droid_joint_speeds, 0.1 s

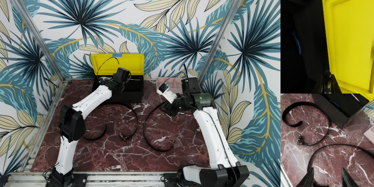R joints 7 74 84 -68 -27 -36, 293 -195 284, 40 51 -76, 77 -64 -1, 45. L joints -33 126 117 -31 -38 -106, 547 70 218, 83 18 -52, 54 -10 83, 13. Camera -106 -59 894, 62 -2 -79, -1 -100 2

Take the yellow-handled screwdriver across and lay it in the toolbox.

[0.00, 0.00, 0.00, 0.00, 0.00, 0.00, 0.52, 0.01, 0.02, -0.09, 0.09, 0.02, -0.02, 1.00]
